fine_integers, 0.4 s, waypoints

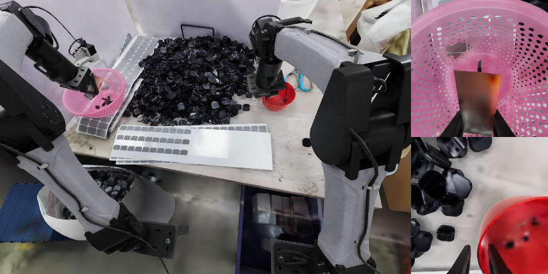R 461 -93 53, 15 -7 -99, 17 -98 9, 23. L 397 471 119, 15 0 -99, -18 -98 -3, 34. Camera 56 5 553, 43 13 -90, 13 -99 -8
46079,-9272,5339,30421,2717,2201,2266,39713,47077,11905,-31031,2921,-2309,3400

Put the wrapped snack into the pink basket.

46554,-9186,5068,30499,2702,2468,2220,39292,47055,7005,-31390,2924,-1640,2972
